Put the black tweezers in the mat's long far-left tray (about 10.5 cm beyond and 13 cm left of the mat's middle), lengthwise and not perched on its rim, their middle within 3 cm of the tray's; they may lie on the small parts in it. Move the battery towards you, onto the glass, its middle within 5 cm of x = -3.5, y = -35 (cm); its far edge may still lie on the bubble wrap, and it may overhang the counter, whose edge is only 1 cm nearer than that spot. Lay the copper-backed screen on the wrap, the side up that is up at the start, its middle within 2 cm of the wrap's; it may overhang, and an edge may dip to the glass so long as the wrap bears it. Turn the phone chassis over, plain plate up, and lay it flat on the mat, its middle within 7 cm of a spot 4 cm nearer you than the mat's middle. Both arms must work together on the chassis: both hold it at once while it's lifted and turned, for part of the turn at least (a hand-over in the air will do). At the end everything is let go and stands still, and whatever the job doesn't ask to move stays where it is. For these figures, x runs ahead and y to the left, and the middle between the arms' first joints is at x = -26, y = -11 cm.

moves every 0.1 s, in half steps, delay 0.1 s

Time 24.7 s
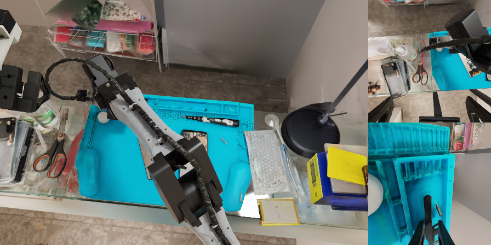C562 R462683367498587549512452587019 L430615328504588548599503485093

R505418493500502502500
R519424468489528508514
R535442441476552512514
R550468414464574516522
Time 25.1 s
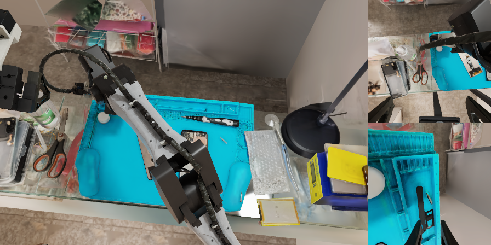C562 R463675366499588547517454587029 L430615328504588548599503485093

R560482400458586517515
R566494389454594518522
R566494387455596520515
R564494386455598522522
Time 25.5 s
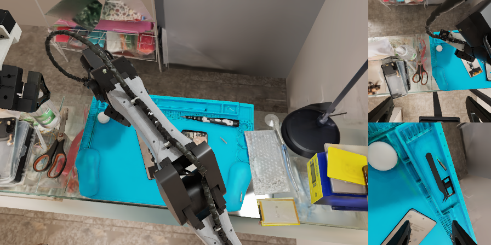C562 R471673353507595529553472580057 L430615328504588548599503485093

R565492392457600522515
R556498411461596521519
R544508426465588520512
R526524449476562514506
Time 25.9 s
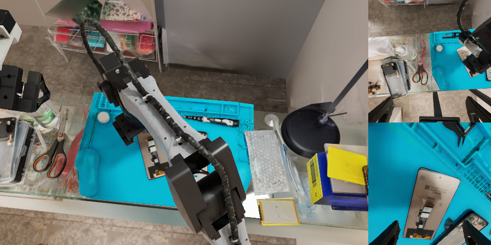C562 R481674337506600505585492552083 L430615328504588548599503485093

R512532465485538509500
R498520486495520507500
R494502499501510506500
R495488505503506504500
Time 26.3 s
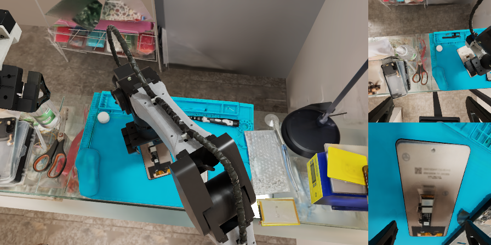C562 R485680330503600495594499535086 L430615328504588548599503485093

R496486503503504504500
R500486500
R500486500
R502488498
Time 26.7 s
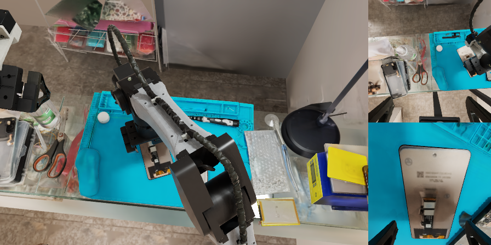C562 R484680331502600496594500533086 L430615328504588548599503485093

R502492498
R504498497
R504500497
R504500497
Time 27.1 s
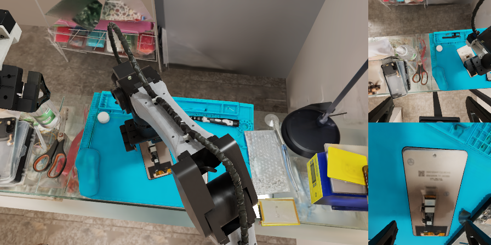C562 R484679331501600497595500533086 L430615328504588548599503485093

hold
hold
hold
hold
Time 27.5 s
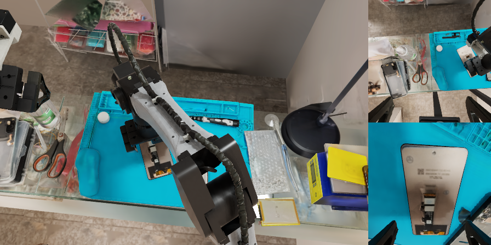C562 R484679330501600496595500533086 L430615328504588548599503485093

R499508508500504500500
R498516514500506500500
R498524514
R498536511
R497548507
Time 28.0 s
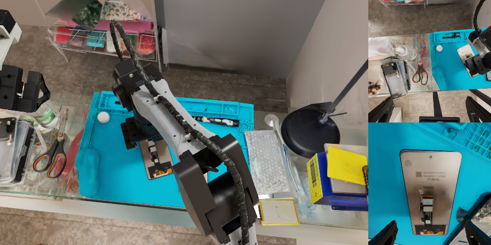C562 R484678332500600497595500530086 L430615328504588548599503485093

R497558505
R498566500
R501572496493500495500
R501564496493500495500
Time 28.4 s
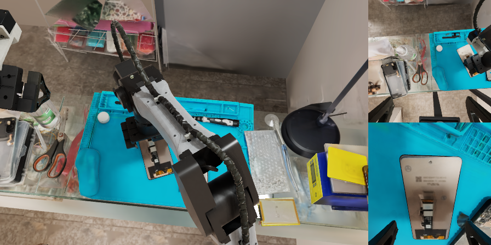C562 R484679333500600499595501530086 L430615328504588548599503485093

R500556498495500495500
R500548498495500497500
R501546496495500497500
R501546494493500495500
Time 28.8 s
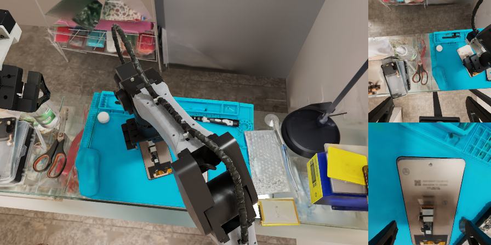C562 R484681333500600499595501530086 L430615328504588548599503485093

R501544496493500495500
R501536496495500497500
R500524498
R498508498
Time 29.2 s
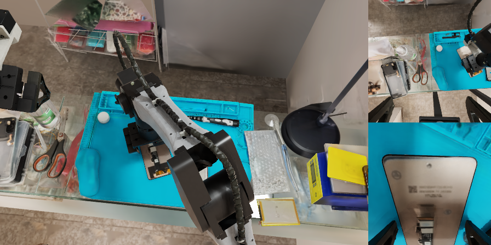C562 R484686332501600496596500530086 L430615328504588548599503485093

R498508498
R498508498500500500472
R498508498500500500472
R500508498500500498485
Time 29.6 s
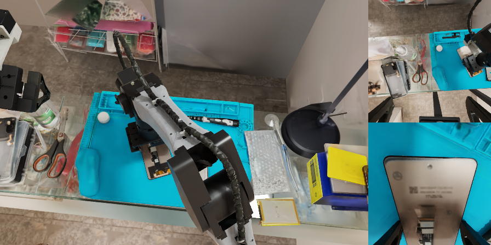C562 R484686332501600496596500529073 L430615328504588548599503485093

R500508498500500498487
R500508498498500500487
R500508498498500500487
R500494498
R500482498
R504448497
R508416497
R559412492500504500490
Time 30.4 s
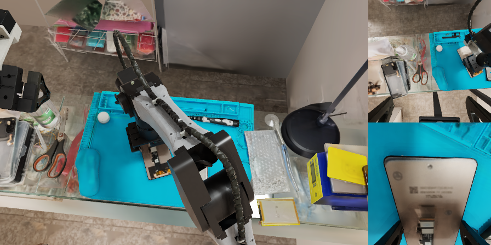C562 R484684332501600496596500529072 L430615328504588548599503485093

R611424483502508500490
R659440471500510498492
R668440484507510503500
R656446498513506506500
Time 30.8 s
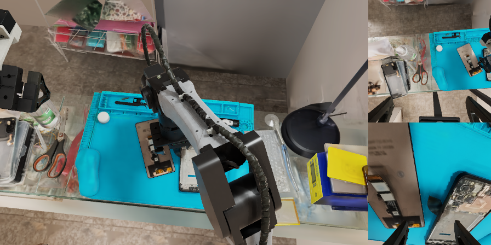C562 R502680327503599489598499522059 L430615328504588548599503485093

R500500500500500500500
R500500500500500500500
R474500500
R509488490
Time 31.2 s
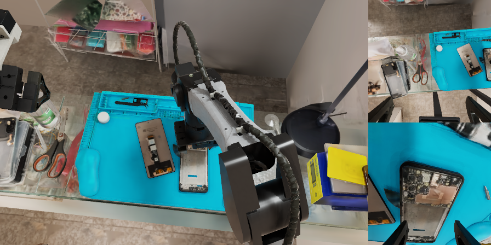C562 R511680326503599489598499518059 L430615328504588548599503485093

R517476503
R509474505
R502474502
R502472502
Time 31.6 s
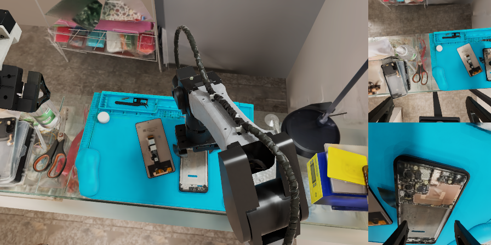C562 R513681325502599488599500517059 L430615328504588548599503485093

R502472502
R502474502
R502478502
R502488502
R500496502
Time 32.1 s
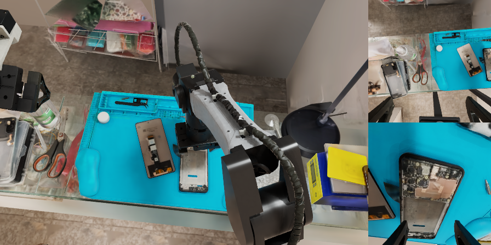C562 R513679325502599490599500517059 L430615328504588548599503485093

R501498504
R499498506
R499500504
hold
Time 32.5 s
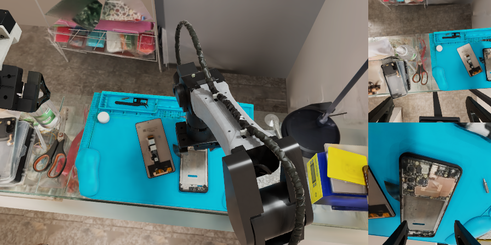C562 R513678325502599490599500517059 L430615328504588548599503485093

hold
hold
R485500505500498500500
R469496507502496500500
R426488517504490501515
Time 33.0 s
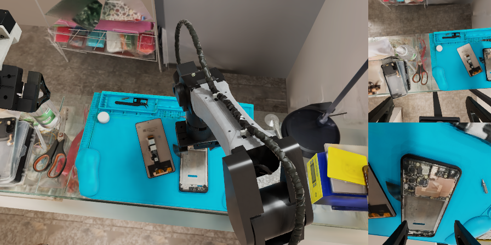C562 R512677326501600491598500517059 L430615328504588548599503485093

R388490519504486499515
R361506520502482500521
R359522516500484498513
R411546503493492495507
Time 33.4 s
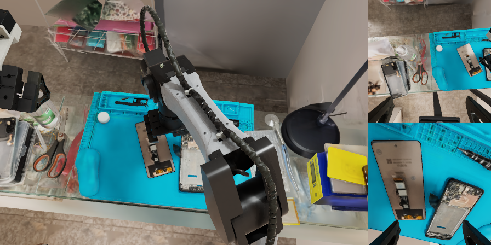C562 R494671333498600499596502528083 L430615328504588548599503485093

R457562495491500493500
R494556487488506492500
R505542491493506493500
R505536493493506493500
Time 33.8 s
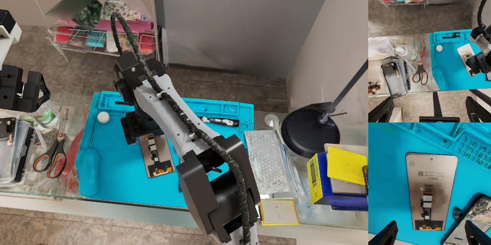C562 R484674334499600499595502532086 L430615328504588548599503485093

R505534493493504495500
R503534493493504495500
R503534493493504495500
R503532493495504495500
R503524493497502494500
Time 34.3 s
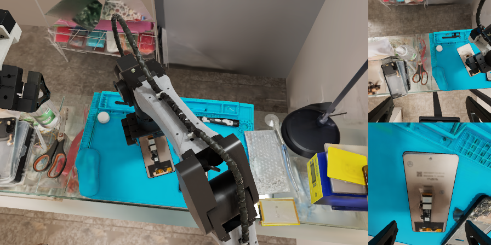C562 R485677333500600497595501531086 L430615328504588548599503485093

R502512498
hold
R496500503
R496498503
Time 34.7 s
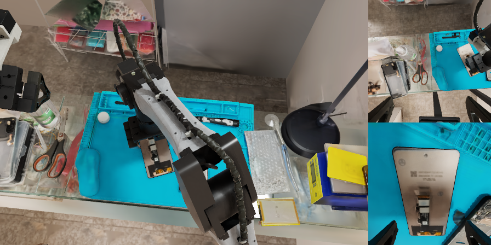C562 R486679333502600496596500530086 L430615328504588548599503485093

R498498500
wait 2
R493508505500502502500
R488516510
R488524510
R488524510
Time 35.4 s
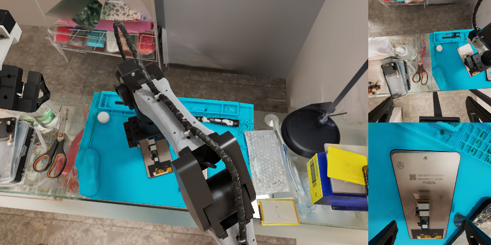C562 R485681333502600495596499529086 L430615328504588548599503485093

R488518510
R489518506
R492524503
R496530499
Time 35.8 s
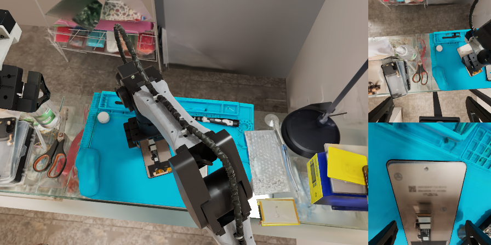C562 R485684335502600496596499528086 L430615328504588548599503485093

R495522497
R495514497
R495512497
R495512497
R495512497
R495512497
R495512497
R495512497
R495512497498500500472
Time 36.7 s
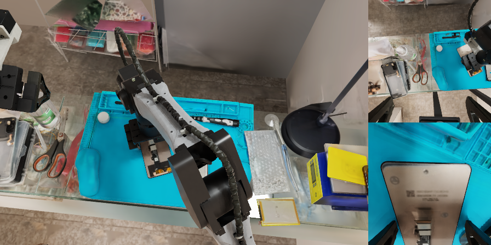C562 R485686335502600497596500528086 L430615328504588548599503485093

R495512497498500500472
R497512496498500500485
R497512496498500500487
R497512496498500498487
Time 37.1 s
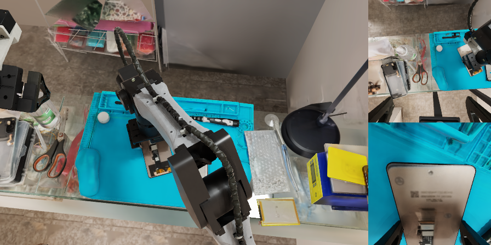C562 R484686335501600497596500528073 L430615328504588548599503485093

R499512496498500498487
R499512496
R497512496
R499512496
R499512496
R497512496
R497512496
R497512496
R499512496
R497504496
R497498496
R497488496
R499478496
R499460496
R501442496
R502414498
R506394497
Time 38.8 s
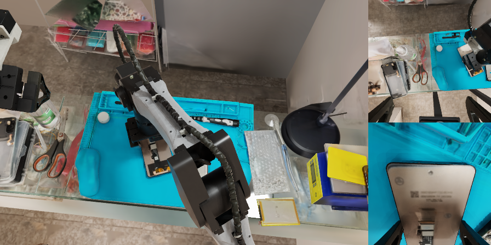C562 R484683335502600496596500528072 L430615328504588548599503485093

R544406486498502500490
R585428475496506499490
R624450465493508497490
R640440478502508502490
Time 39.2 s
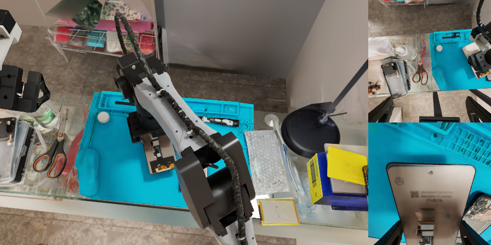C562 R489677332504600492596499526072 L430615328504588548599503485093

R637434495514506508490
R628440499518504509490
R622448501517502507490
R622456500515500506490
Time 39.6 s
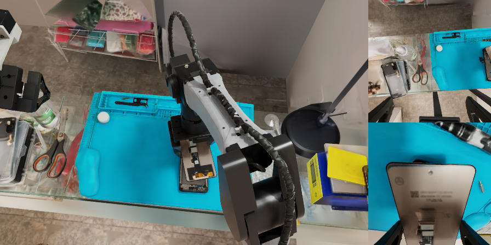C562 R513674327503599489598499518072 L430615328504588548599503485093

R623460497515500506490
R627460495515500504490
R627458493515500504490
R627458495514500502490
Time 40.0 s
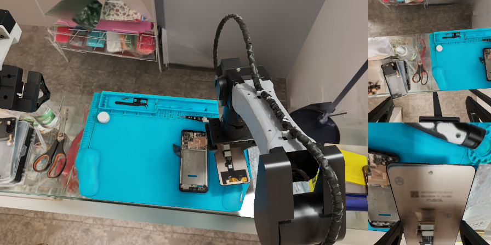C562 R531674325501599489599500513072 L430615328504588548599503485093

R620466492513498502490
R612474491512498500490
R578494495512494500490
R549512500512492500490
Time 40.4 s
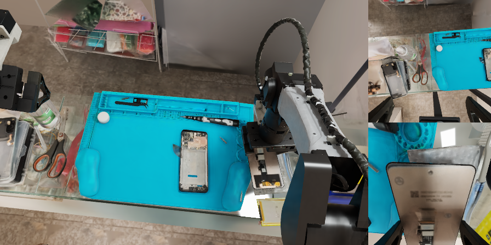C562 R553675322500600491600501506072 L430615328504588548599503485093

R521516506512490500490
R508514513512492500490
R505500515512492500490
R504492513510494500490
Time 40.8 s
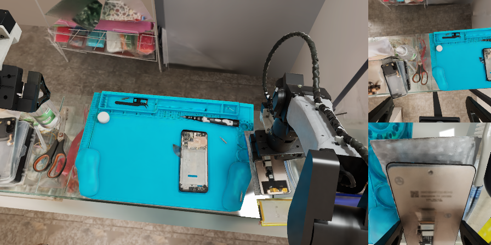C562 R557681321500600492600501508072 L430615328504588548599503485093

R504486510508496501490
R503484508506496501490
R503482504
R502482502
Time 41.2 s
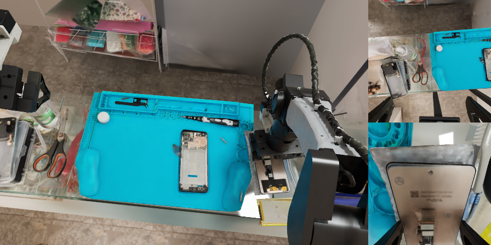C562 R557682322500600494600500509072 L430615328504588548599503485093

R502482502
R502482502
R502482502
R502482502
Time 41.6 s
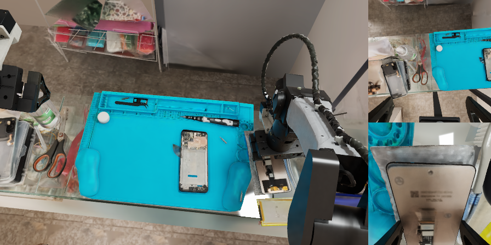C562 R557682322500600495599500511072 L430615328504588548599503485093

R500484502
R500490502
R498496502
hold
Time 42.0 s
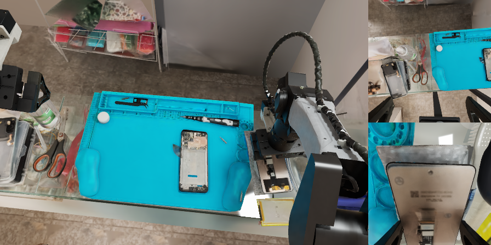C562 R558680322500600496599500511072 L430615328504588548599503485093

hold
R499500504
R499500504
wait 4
R500510500 L514508498
R500520500 L528516497498498500500
R500530500 L564540493494496501500
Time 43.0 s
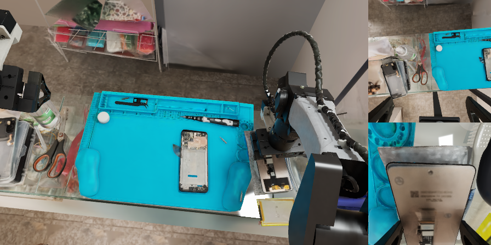C562 R558680323500600496599500511072 L431616328505588548599503484093

R500538500 L592556490494492501500
R499538494496500501514 L613570487494486501500
R498534490494500501509 L622576489494478501500
R498520488494500501506 L625578497496472501500
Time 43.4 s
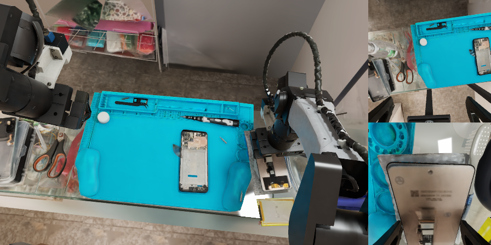C562 R558680324501600499599499511078 L449626324507591540598502478093

R498510486492500501500 L626582503496470503500
R495482485492500501500 L629590506496468503500
R493456485492500501500 L629592504496470503500
R477424484494500501508 L630590502496470501495
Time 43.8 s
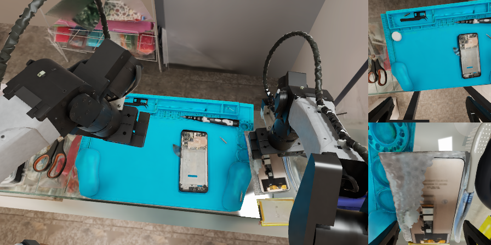C562 R558679324500600498599500511081 L473640321503594534598503482093

R459402476496500501508 L632588500496472501495
R456414471496500501508 L628596500496472501500
R458436471 L625600505498474498500
R477472471492504501500 L590612507502478498500
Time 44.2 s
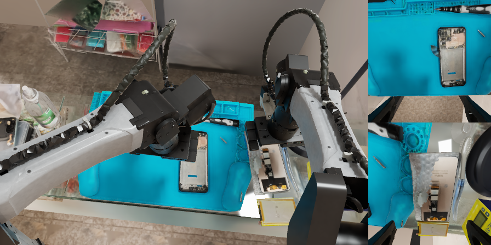C562 R554665323501600500599499512091 L495658319498596527599505489089

R488496478490504500500 L561620510504484497500
R493504483492504499500 L528598509506488497500
R494502489 L510576510506490499500
R495502493 L506542509506494499500
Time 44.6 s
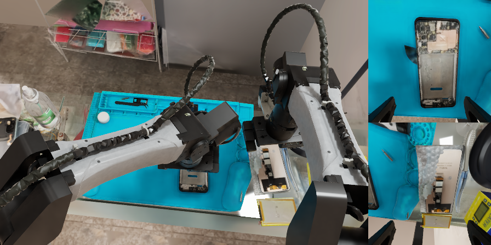C562 R552663321500600497599500510092 L504675318497597526600504495089

R495502495 L504520510506496501500
R495502497 L497512505
L492514501501498506500
L488514500501498508500
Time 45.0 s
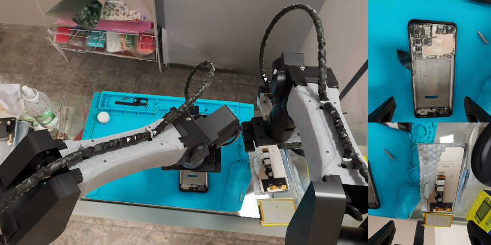C562 R552663321500600496599500510092 L506678320500596528600501497089

L487514498501498508500
L487514498501498508500
L489510498499498506500
L494506499
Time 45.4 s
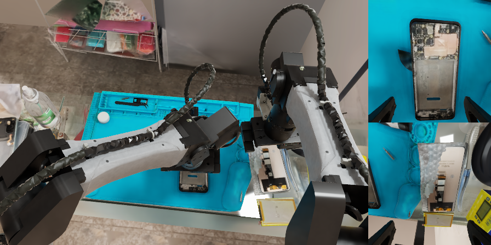C562 R551663320500600496600500510092 L505679320498596528600503497089

L496502499
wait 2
L508506499
L518514499
L520522501
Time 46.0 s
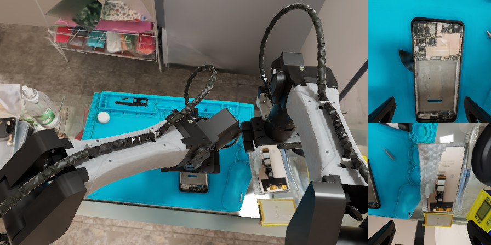C562 R551663320500600496600500510092 L505680320497596528600504498089

L521522503
L519516507
L518512509505498493500
L514512508503498495500
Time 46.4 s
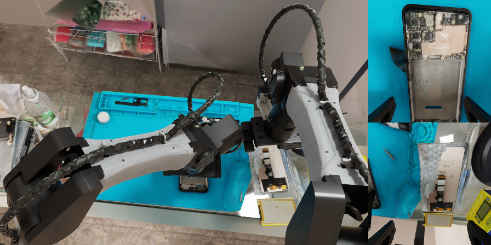C562 R551663320500600496600500510092 L506685319495596526600506498089

L509516505
L506518501
L504518501
L504512501
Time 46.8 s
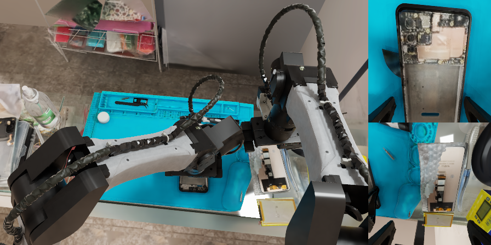C562 R551663320500600496600500510092 L507687319495596527600505499089

L506508501
L504506499
L502506500
L502506500
